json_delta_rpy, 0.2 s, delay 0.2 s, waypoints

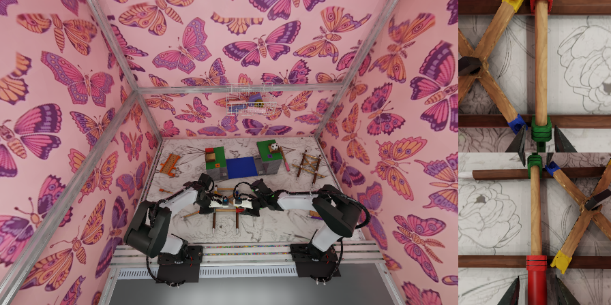R 195 10 25, 1 67 -75, 100 -3 -1, 35. L 199 159 33, -2 -35 -94, -100 5 0, 27. Camera -121 73 886, 64 0 -77, -2 -100 -1

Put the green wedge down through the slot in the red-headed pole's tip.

{"right": {"position": {"x": -0.1, "y": -8.0, "z": 6.0}, "rotation": {"roll": 0.2, "pitch": -0.3, "yaw": -0.3}, "grip": 0.39}, "left": {"position": {"x": 0.0, "y": 0.0, "z": 10.0}, "rotation": {"roll": 0.5, "pitch": 0.3, "yaw": -0.1}}}
